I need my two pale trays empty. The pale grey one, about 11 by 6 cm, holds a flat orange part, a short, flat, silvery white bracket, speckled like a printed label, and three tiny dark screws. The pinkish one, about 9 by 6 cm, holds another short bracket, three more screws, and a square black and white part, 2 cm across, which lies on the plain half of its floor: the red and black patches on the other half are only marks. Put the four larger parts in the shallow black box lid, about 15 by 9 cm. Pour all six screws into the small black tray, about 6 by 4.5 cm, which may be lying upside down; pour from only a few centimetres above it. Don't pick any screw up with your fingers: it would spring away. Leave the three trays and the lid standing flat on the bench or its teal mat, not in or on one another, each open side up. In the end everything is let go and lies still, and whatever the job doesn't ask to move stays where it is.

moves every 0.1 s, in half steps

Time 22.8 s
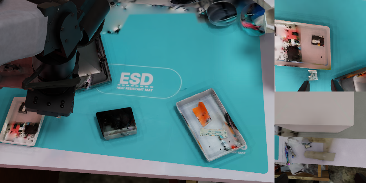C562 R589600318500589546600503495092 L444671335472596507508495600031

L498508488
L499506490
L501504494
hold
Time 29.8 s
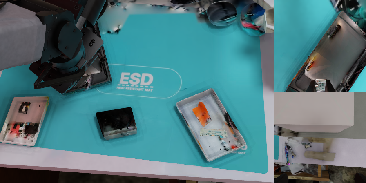C562 R589600318500589546600503495092 L451670353484592537562480576014

L503496510
L503496508
L503496508
L503496506
L503496506
L503496506
L503496506
L503496506
L503496506
L503496506
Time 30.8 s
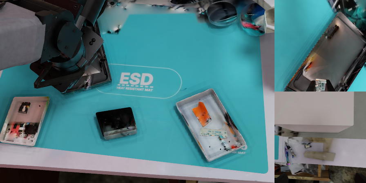C562 R589600318500589546600503495092 L452670353485591538562479576014

L503496506
L503496504
L501498504
L500508500498500502490
L500520498496500503490
L497526496494500503490
L497526496494500503490
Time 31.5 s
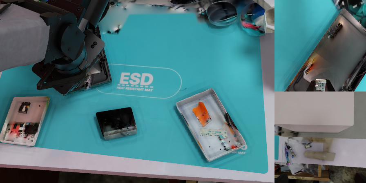C562 R589600318500589546600503495092 L452673353484592536562481576014

L497514496496500503514
L500506498498500502510
L500502500500500502508
hold
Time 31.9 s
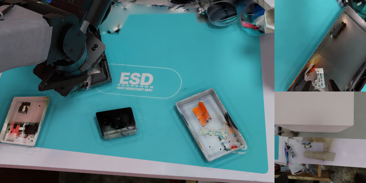C562 R589600318500589546600503495092 L451674353483592535563482576024

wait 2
L500484502504500499500
L501470504508500497500
L504432512517500493500
L507392517527500488500
L504372516529506488500
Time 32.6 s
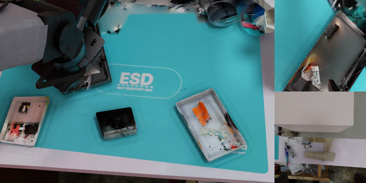C562 R589600318500589546600503495092 L452668354486591540562477575024

L499372510527514490500
L485414494512526498500
L473452482497536507500
L467480468486544512500
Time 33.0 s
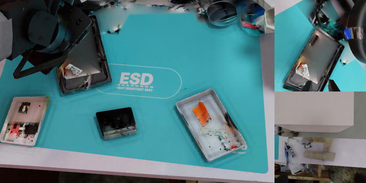C562 R589600318500589546600503495092 L450656357492587548569470565024

L466490461482550515500
L469490454480552515500
L469486452480554515500
L471484452480554515500
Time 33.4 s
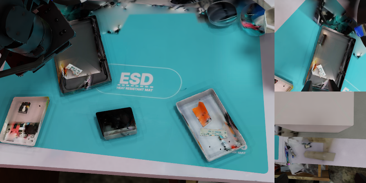C562 R589600318500589546600503495092 L445657354495591542584481550024

L470486450480556515500
L468486448478556515500
L468488448478556515500
L468486448478556515500
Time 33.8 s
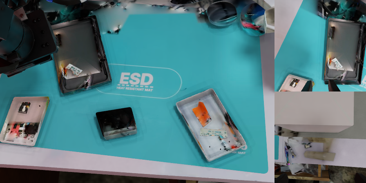C562 R589600318500589546600503495092 L439658349497594533595493529024

L470484450480556515500
L473480453480556515500
L473476455482556513500
L474478457481554511500
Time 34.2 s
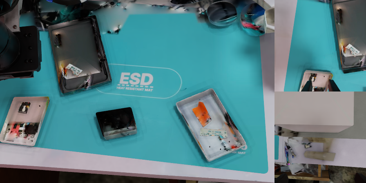C562 R589600318500589546600503495092 L434659344496597523600503504024

L476478461483550511500
L485494466484542504500
L494506471484534500500
L499506476487524496500
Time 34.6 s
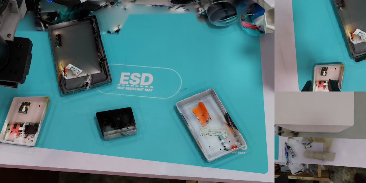C562 R589600318500589546600503495092 L431660342495598519599508485024

L502516475487516494500
L504526475485510494500
L506532473485506494500
L506532473485504494500
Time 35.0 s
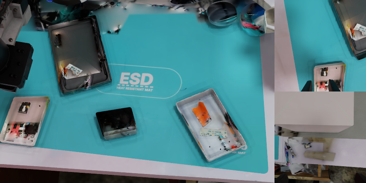C562 R589600318500589546600503495092 L431663341497599515598506480024

L504526475487504494500
L505518481489502494500
L506518483491502493500
L505520481491502493500
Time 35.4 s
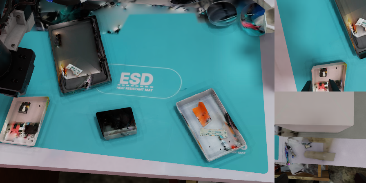C562 R589600318500589546600503495092 L431665340497599511597505478024

L506522483491502493500
L506518483493502493500
L506512487495500495500
L506506487497500494500
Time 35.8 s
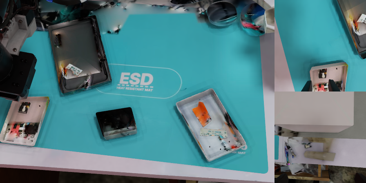C562 R589600318500589546600503495092 L431667339498600509597504477024

L504504489497500494500
L504504489495500495500
L504502489495500495500
L504502489497500494500
L506502489497500494500
L506502489497500494500
L504502489497500494500
L504502489497500494500
L504502489
L506502489
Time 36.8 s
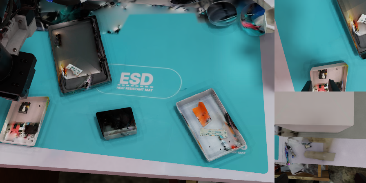C562 R589600318500589546600503495092 L431667339499600509597503477024

L506502489495498495500
L504502489
L505500491
L503500492
L503500492
L503500492
L503500492
L503500492
